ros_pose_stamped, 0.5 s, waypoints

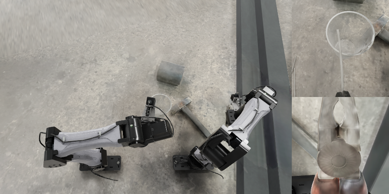R 148 -400 170, -2 -3 -100, -5 -100 4, 50. L 147 -12 246, 65 -20 -74, -23 -97 6, 2. Camera -123 17 952, 47 -1 -88, -1 -100 1
right_pose: {position: {x: 0.1480, y: -0.3999, z: 0.1698}, orientation: {x: 1.000, y: -0.023, z: -0.009, w: 0.017}}
right_gripper: {position: 0.0500}
left_pose: {position: {x: 0.1473, y: -0.0117, z: 0.2460}, orientation: {x: 0.927, y: -0.096, z: 0.357, w: 0.068}}
left_gripper: {position: 0.0021}

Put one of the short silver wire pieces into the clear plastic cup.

right_pose: {position: {x: 0.0965, y: -0.4475, z: 0.1590}, orientation: {x: 0.998, y: -0.059, z: -0.002, w: 0.023}}
right_gripper: {position: 0.0086}
left_pose: {position: {x: 0.1442, y: -0.0014, z: 0.2389}, orientation: {x: 0.929, y: -0.106, z: 0.352, w: 0.036}}
left_gripper: {position: 0.0000}
